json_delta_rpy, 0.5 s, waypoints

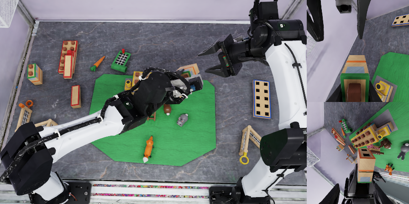R 376 -161 262, 14 73 -67, -62 -46 -63, 52. L 355 -99 209, 72 -59 -37, -66 -40 -64, 31. Camera -1 -28 863, 38 3 -93, 3 -100 -2

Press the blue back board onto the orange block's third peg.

{"right": {"position": {"x": 1.4, "y": 0.7, "z": 0.6}, "rotation": {"roll": 0.7, "pitch": -0.4, "yaw": -0.2}}, "left": {"position": {"x": 3.9, "y": -3.6, "z": 26.8}, "rotation": {"roll": -3.0, "pitch": -3.5, "yaw": 0.2}, "grip": 0.00}}
